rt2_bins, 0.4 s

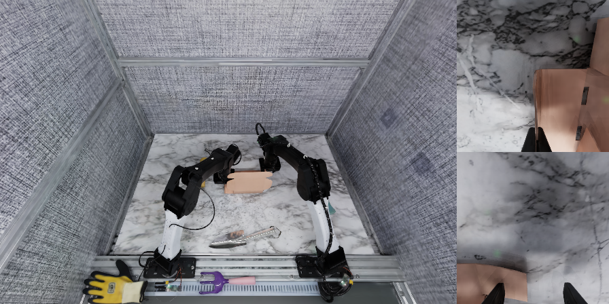R 446 -143 23, 7 -6 -100, 6 -100 7, 51. L 371 92 35, 12 1 -99, 4 -100 -1, 2. Camera -124 72 881, 64 0 -77, 0 -100 0

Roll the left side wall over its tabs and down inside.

0 128 128 128 127 128 129 118 128 128 128 128 128 128 255
